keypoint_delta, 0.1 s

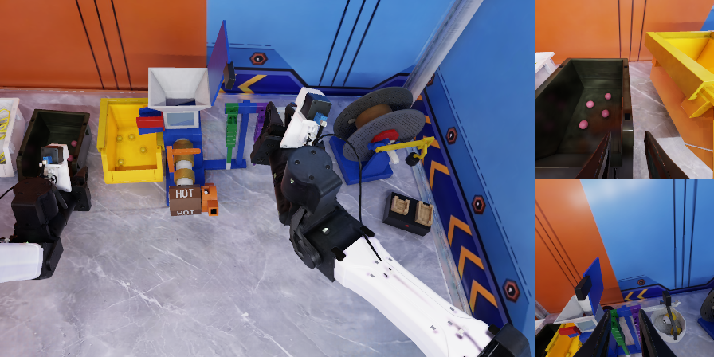R 90 504 430, -13 2 99, 96 25 12, 31. L -309 784 451, 0 36 93, 100 -2 1, 37. Camera 847, 12 85 51, 99 -14 0

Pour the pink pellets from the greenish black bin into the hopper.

R500500500496499499504501501 L500497502495498502504498502
